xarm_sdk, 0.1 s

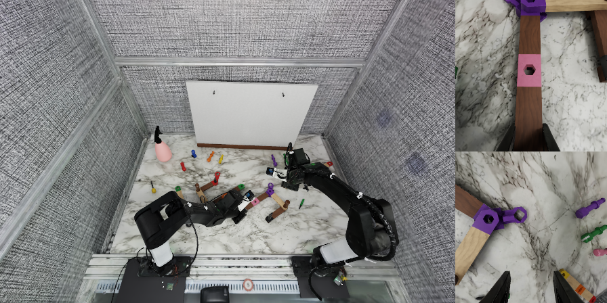R 340 -218 105, 39 9 -92, 89 -28 36, 45. L 235 -20 19, 37 -57 -73, -84 -55 0, 26. Camera -124 59 886, 64 0 -77, 0 -100 0
right.set_servo_cartesian([340.2, -217.6, 104.6, 158.7, -10.8, 76.4])
right.set_gripper_position(407)
left.set_servo_cartesian([235.3, -20.4, 19.2, -179.8, -42.9, -57.1])
left.set_gripper_position(234)

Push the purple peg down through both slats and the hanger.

right.set_servo_cartesian([370.7, -218.0, 95.2, 155.2, -19.8, 65.2])
right.set_gripper_position(410)
left.set_servo_cartesian([238.9, -18.3, 15.4, -179.4, -41.9, -56.4])
left.set_gripper_position(0)
